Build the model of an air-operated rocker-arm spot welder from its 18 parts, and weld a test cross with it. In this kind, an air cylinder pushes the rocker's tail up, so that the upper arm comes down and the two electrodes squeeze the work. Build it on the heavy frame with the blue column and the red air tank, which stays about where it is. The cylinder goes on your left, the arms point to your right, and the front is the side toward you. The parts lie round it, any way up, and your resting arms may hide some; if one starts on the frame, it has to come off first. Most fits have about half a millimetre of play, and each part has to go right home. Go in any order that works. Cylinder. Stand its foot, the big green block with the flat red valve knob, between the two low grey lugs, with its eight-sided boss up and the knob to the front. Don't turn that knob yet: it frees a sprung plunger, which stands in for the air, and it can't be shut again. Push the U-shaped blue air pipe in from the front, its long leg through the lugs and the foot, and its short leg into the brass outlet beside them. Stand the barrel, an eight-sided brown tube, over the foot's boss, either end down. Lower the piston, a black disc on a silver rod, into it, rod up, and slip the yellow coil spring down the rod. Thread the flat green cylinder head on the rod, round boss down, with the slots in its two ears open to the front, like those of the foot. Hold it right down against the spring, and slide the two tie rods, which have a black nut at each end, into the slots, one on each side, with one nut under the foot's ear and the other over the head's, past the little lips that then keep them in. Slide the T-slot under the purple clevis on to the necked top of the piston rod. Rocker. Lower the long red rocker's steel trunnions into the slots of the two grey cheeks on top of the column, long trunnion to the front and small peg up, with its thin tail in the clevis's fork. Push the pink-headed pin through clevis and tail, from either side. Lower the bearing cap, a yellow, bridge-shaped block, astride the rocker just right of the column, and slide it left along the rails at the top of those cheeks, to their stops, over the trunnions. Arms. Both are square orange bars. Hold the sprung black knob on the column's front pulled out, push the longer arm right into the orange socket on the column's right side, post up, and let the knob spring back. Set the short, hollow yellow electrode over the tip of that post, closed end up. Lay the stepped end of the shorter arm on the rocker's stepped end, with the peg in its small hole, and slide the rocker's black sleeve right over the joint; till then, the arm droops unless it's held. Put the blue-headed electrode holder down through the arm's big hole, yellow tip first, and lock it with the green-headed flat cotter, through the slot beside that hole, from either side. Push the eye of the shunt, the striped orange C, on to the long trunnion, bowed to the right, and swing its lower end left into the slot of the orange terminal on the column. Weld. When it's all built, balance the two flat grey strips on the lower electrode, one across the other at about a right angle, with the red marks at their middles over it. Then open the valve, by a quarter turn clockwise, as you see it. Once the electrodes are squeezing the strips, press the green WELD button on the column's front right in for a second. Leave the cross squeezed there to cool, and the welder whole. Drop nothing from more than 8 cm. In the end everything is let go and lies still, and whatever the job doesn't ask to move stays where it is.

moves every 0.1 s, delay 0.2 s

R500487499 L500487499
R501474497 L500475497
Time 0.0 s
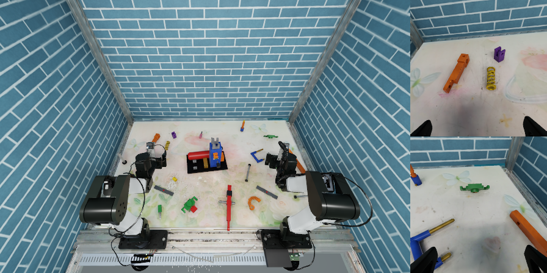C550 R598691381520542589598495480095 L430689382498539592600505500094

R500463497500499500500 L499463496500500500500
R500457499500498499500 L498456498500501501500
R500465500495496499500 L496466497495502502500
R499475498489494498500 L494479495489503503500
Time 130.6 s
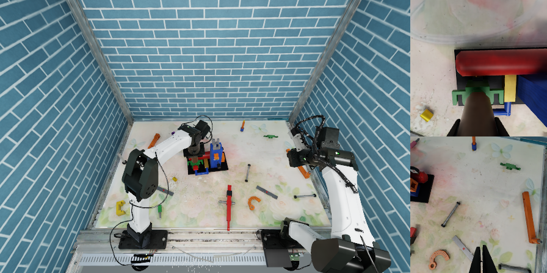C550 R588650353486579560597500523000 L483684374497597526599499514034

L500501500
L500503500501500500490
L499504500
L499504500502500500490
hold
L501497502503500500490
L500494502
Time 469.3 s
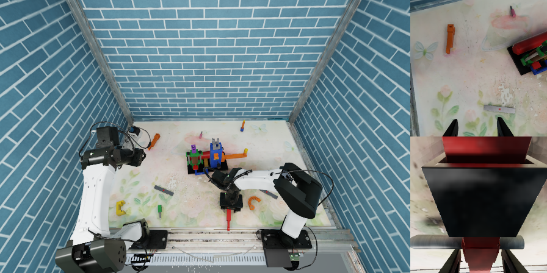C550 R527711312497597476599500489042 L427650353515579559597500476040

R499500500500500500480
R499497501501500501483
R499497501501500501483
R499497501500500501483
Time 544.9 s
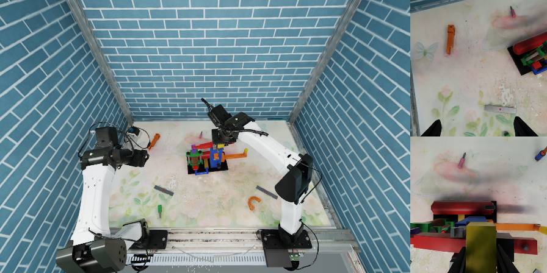C550 R516655379490587547599505512030 L427650353515579559597500476074

R496502499
R501502500500502498490
R500502500
R499502499
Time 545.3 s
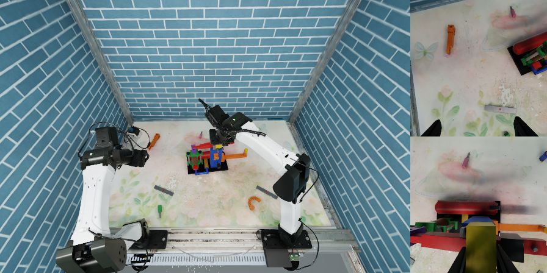C550 R514655378489587547599505513030 L427650353515579559597500476074

R497502499
R496502499
R495502499
R494501499
R493502499
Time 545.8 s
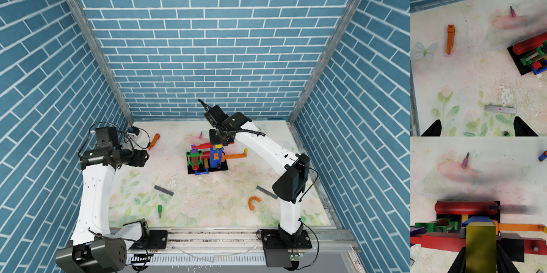C550 R513655378490587548599504513030 L427650353515579559597500476074

R492502499
R491501499
R492502499
R493502499
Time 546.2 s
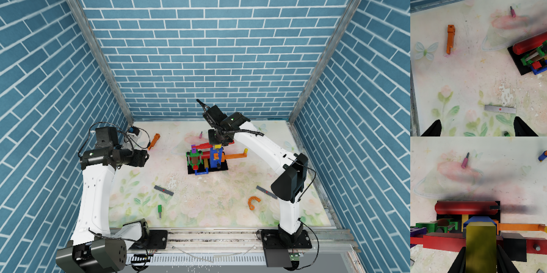C550 R513655378490587548599504513030 L427650353515579559597500476074

R492501499
R491501499
R490502499
R489501498
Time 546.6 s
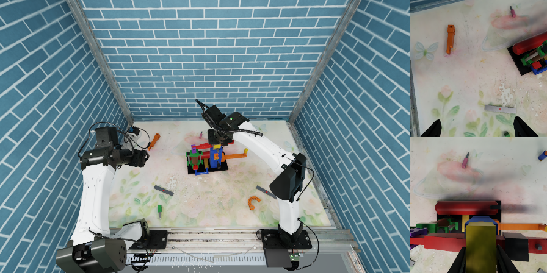C550 R512655378491588547599503512030 L427650353515579559597500476074

R487501498
R486501498
R485501498
R484501498
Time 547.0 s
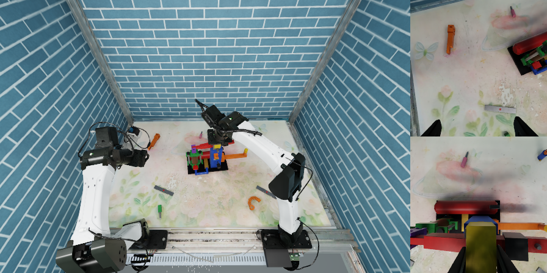C550 R512655378492588547599502512030 L427650353515579559597500476074

R500500500500500500490
hold
hold
hold
